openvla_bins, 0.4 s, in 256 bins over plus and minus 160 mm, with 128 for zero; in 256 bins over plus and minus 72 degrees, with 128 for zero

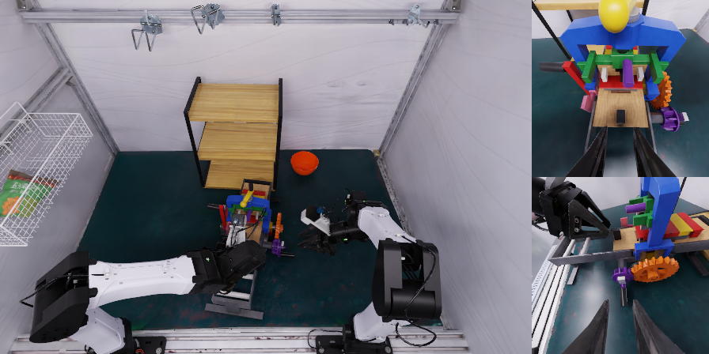R 109 188 825, -86 29 42, 15 -63 76, 32. L -70 188 811, 12 -23 96, 99 11 -10, 34. Camera 873, 0 -66 -75

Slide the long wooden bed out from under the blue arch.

128 128 128 128 128 128 93 133 123 139 130 129 128 67
